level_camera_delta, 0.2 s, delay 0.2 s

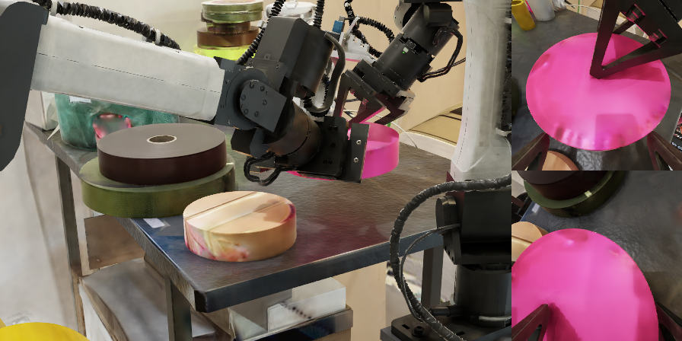R 120 252 924, -61 79 4, 42 28 87, 94. L 71 262 818, 34 50 80, 92 0 -39, 94. Camera 350, -1 32 95, 100 3 0

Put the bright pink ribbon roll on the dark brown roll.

R463481515492506506500 L472452536513509490500
